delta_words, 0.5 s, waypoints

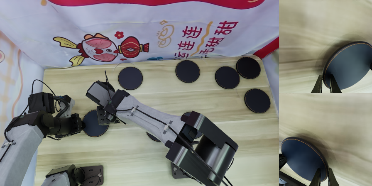R -128 671 88, -34 94 -10, 92 35 18, 14. L -231 673 59, 31 95 9, 92 -32 24, 14. Camera 704, 0 96 28, 100 0 0

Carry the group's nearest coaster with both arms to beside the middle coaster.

R right 60 up 14 near 22 tipnear 1 ccw 4 tipleft 3 close 1 L right 78 up 15 near 11 tipaway 1 ccw 1 tipright 2 close 1
